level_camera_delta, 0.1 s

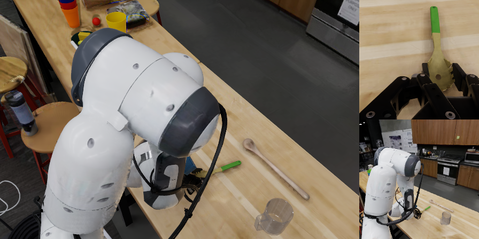R 73 898 535, 72 62 32, 41 0 -91, 39. Camera 919, 0 75 66, 100 0 0

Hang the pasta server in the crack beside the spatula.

R492457506500505500461
